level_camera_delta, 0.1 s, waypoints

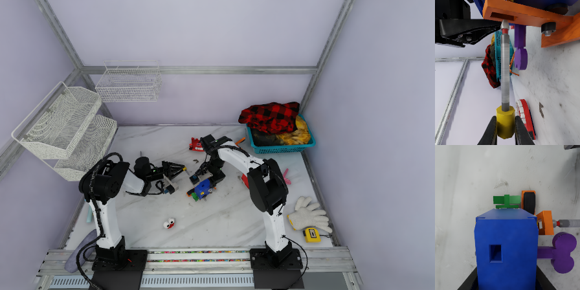R -39 789 402, -30 94 -19, -60 -3 80, 47. L -169 794 480, 94 11 34, -10 99 -5, 18. Camera 883, 0 79 62, 100 -1 0

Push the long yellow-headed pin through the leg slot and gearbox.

R500500500500499500453 L504501494500500500482
